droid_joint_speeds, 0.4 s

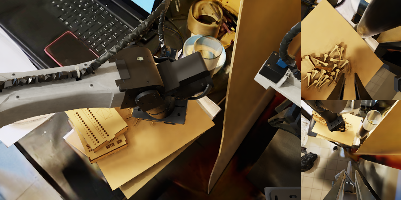R joints 46 46 61 -76 -4 -8, 114 -264 221, 29 40 -87, 82 -58 0, 24. L joints -72 135 121 -61 -9 -60, 187 -88 73, 23 -20 -95, -21 -97 15, 21. Camera -106 -52 748, 43 0 -90, 0 -100 0

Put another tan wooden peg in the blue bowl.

[0.00, 0.00, 0.00, 0.00, 0.00, 0.00, 0.75, 0.00, -0.01, -0.01, 0.00, 0.00, 0.00, 0.76]
